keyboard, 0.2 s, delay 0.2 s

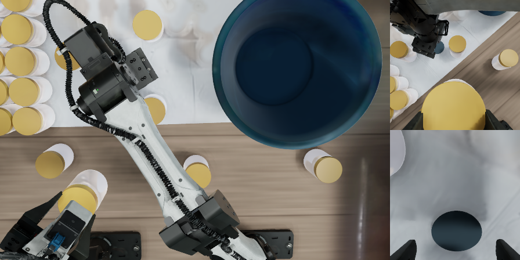R -117 817 -30, -3 100 5, 87 1 50, 74. L -163 545 -219, 35 81 47, 77 3 -63, 54. Camera 855, 3 98 -18, 100 -3 0

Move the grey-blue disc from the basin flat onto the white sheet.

R> d9 r31 s6 i2 j1 x1 L> x11
